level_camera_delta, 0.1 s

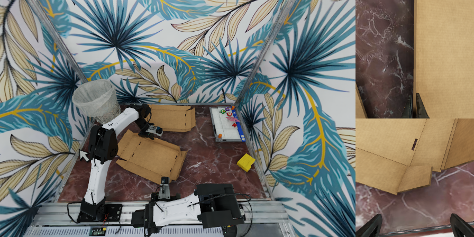R -38 763 112, 13 82 56, 99 -11 -6, 93. L -154 746 430, 37 90 -21, -36 -7 -93, 3. Camera 798, 1 78 62, 100 -1 0

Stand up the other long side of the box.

R500518512500499501501 L500500500500500500497
